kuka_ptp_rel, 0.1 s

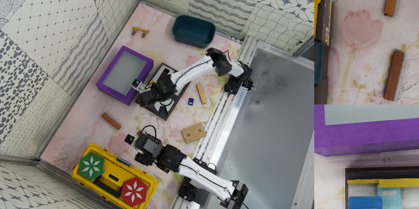R joints 50 131 113 -53 26 51, 390 49 97, 52 -5 -85, -10 -99 0, 26. L joints -5 61 60 -56 -4 -3, 272 297 206, 52 1 -85, 0 -100 -1, 66. Camera 158 376 1189, 14 -28 -95, -89 -45 0

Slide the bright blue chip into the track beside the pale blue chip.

R: PTP_REL {A1 -0.22, A2 0.56, A3 -0.31, A4 0.56, A5 0.02, A6 0.03}
R: GRIP(0.0)
L: GRIP(65.6)
